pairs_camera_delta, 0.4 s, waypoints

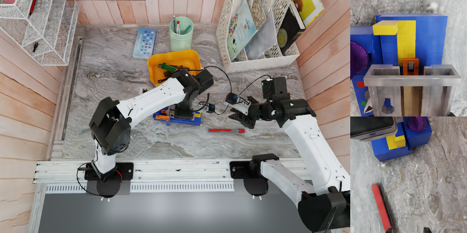R 223 -10 717, -52 4 86, 38 -88 28, 26. L 37 -21 766, 2 30 95, -14 94 -30, 58. Camera 808, -1 -30 -95

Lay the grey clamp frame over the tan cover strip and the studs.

R: position x=+0 y=+0 z=+0 rotation rx=+0.1 ry=+0.2 rz=+0.0 | L: position x=-5 y=+1 z=+5 rotation rx=-0.1 ry=-1.0 rz=-0.3 grip=-6
